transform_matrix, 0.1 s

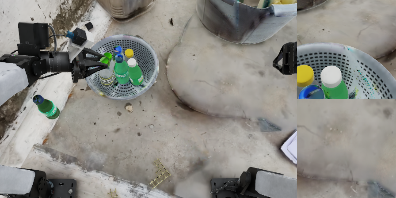R 275 -354 305, 44 0 -90, -1 -100 -1, 61. L 350 123 200, 25 -90 -36, -96 -27 1, 28. Camera -19 -6 742, 41 -1 -91, -1 -100 1
right matrix: 0.900 -0.010 0.436 0.275 -0.013 -1.000 0.003 -0.354 0.436 -0.009 -0.900 0.305; gripper: 0.061
left matrix: 0.104 -0.962 0.252 0.350 -0.347 -0.272 -0.897 0.123 0.932 0.006 -0.363 0.200; gripper: 0.028

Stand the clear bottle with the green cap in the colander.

right matrix: 0.899 -0.010 0.437 0.275 -0.013 -1.000 0.003 -0.354 0.437 -0.008 -0.899 0.305
left matrix: 0.065 -0.967 0.245 0.353 -0.271 -0.254 -0.929 0.125 0.960 -0.006 -0.279 0.207; gripper: 0.023
